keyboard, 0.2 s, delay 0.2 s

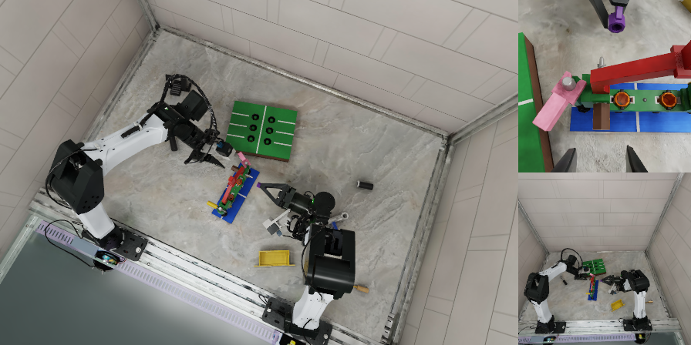R 19 910 198, -89 5 44, 12 98 13, 31. L -104 892 276, 63 70 -33, -46 0 -89, 35. Camera 1012, 0 97 26, 100 0 0

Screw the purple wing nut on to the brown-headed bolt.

R> a8 f9 w4 k1 x31 L> x1
